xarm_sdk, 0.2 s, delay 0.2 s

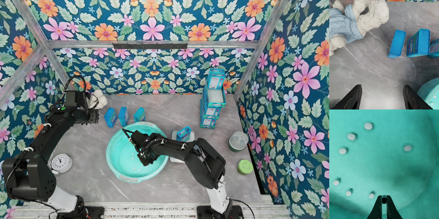R 252 17 45, 17 11 -98, 59 -81 1, 8. L 414 306 196, 57 1 -82, 1 -100 0, 61. Camera -112 -61 905, 63 -1 -78, -1 -100 0
right.set_servo_cartesian([252.1, 16.6, 45.1, 179.4, -11.8, 36.1])
right.set_gripper_position(72)
left.set_servo_cartesian([414.0, 305.6, 196.1, -179.9, -34.6, 0.5])
left.set_gripper_position(550)

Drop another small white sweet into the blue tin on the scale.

right.set_servo_cartesian([290.6, -43.1, 155.1, 178.9, -23.8, 28.2])
right.set_gripper_position(5)
left.set_servo_cartesian([413.9, 305.6, 196.1, -179.9, -34.5, 0.5])
left.set_gripper_position(544)
